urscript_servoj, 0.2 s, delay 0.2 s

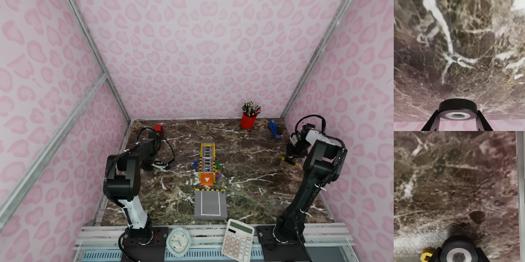R joints -27 126 96 -53 -2 -15, 402 -499 22, 13 -1 -99, -20 -98 -1, 39. L joints -2 104 66 -49 -20 98, 331 349 45, 7 34 -94, -99 16 -1, 39. Camera -122 59 876, 65 1 -76, -1 -100 -2
servoj([-0.4792, 2.1975, 1.6761, -0.9184, -0.0427, -0.2669]) # right
rq_move(146) # right
servoj([-0.0316, 1.8097, 1.1585, -0.8515, -0.3508, 1.7107]) # left
rq_move(146) # left

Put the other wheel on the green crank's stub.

servoj([-0.4797, 2.1616, 1.6874, -0.9252, -0.0434, -0.2675]) # right
rq_move(180) # right
rq_move(178) # left
